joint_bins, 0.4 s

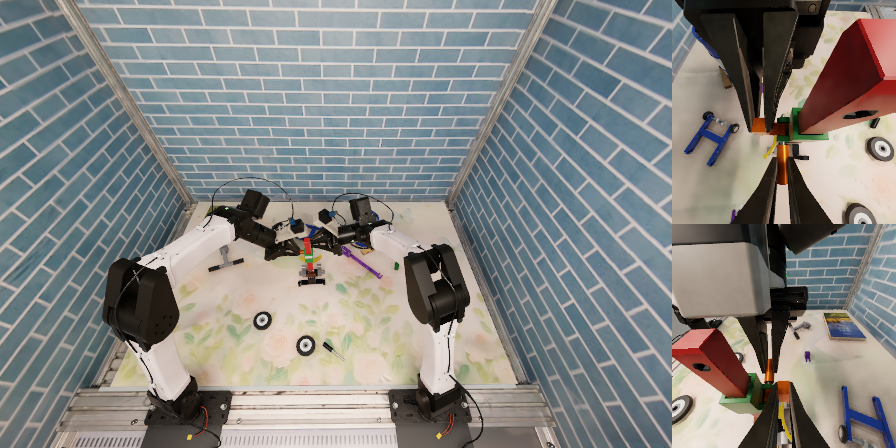R joints 20 119 86 -13 -68 -42, 398 9 169, -7 96 -26, 100 7 -3, 11. L joints -20 110 91 -49 40 57, 376 53 155, 6 -70 -71, -100 -8 0, 11. Camera -53 -58 801, 64 -1 -77, -1 -100 1

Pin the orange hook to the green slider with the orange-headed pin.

126 128 127 128 128 126 0 130 129 130 123 126 130 0
